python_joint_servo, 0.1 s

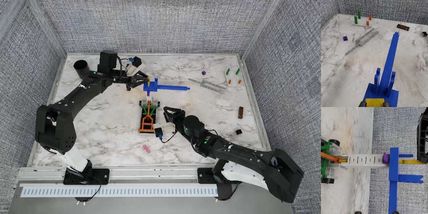R joints 51 60 22 23 13 -79, 247 -56 179, 77 59 -25, 27 5 96, 28. L joints -19 99 78 -17 52 30, 381 33 238, 20 -91 -37, -98 -22 1, 15. Camera -144 -15 923, 48 -2 -87, -1 -100 2
right.servo_j([0.898, 1.044, 0.385, 0.401, 0.225, -1.378])
right.gripper.move(0.028)
left.servo_j([-0.324, 1.721, 1.356, -0.295, 0.913, 0.532])
left.gripper.move(0.015)

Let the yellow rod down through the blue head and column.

left.servo_j([-0.308, 1.792, 1.487, -0.490, 1.019, 0.683])
left.gripper.move(0.000)
